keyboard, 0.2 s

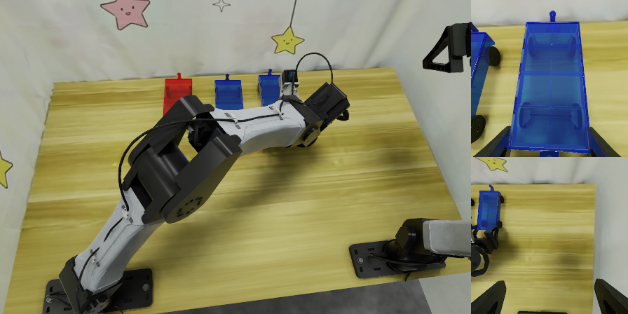R 393 331 362, -9 89 44, 99 3 13, 92. L 145 586 417, -7 71 70, 100 2 9, 71. Camera 631, 5 89 45, 100 -6 0

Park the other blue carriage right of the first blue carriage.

R> x1 L> a1 r1 w1 x35
